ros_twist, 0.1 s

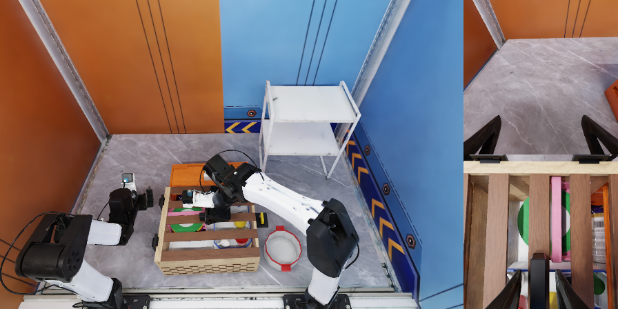R 232 26 165, -3 48 -88, 100 4 -1, 40. L 383 320 82, 90 16 -41, 13 -99 -9, 97. Camera -140 -52 891, 65 0 -76, -1 -100 -1

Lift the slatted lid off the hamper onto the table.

right_twist: {linear: {x: 0.000, y: 0.000, z: 0.000}, angular: {x: 0.00, y: 0.00, z: 0.00}}
right_gripper: {position: 0.035}
left_twist: {linear: {x: 0.000, y: 0.000, z: 0.000}, angular: {x: 0.00, y: 0.00, z: 0.00}}
left_gripper: {position: 0.097}
